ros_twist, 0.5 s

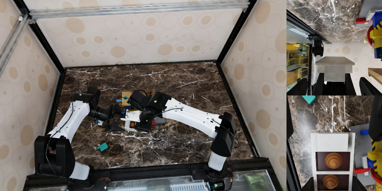R 207 41 169, 6 29 -96, 98 -19 0, 49. L 220 118 187, -17 -83 -53, 98 -19 -2, 77. Camera -113 46 927, 54 -4 -84, -7 -100 0

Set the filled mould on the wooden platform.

right_twist: {linear: {x: 0.000, y: 0.000, z: 0.000}, angular: {x: 0.00, y: 0.00, z: 0.00}}
right_gripper: {position: 0.008}
left_twist: {linear: {x: -0.003, y: -0.021, z: -0.015}, angular: {x: 0.00, y: 0.01, z: 0.00}}
left_gripper: {position: 0.078}
